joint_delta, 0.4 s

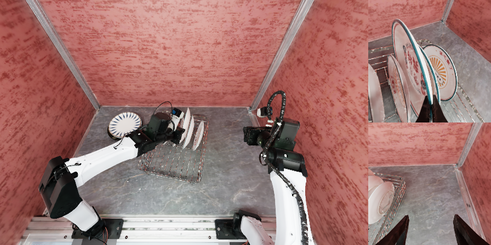R joints -16 61 65 -37 -13 -7, 326 -354 295, 85 -1 -53, -1 -100 0, 59. L joints -43 99 79 -11 3 -12, 374 -56 216, 59 -61 -53, -62 -76 20, 6. Camera -53 -61 799, 63 -1 -77, 0 -100 1

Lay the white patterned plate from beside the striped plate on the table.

R500500500500500500501 L427369644379414599494
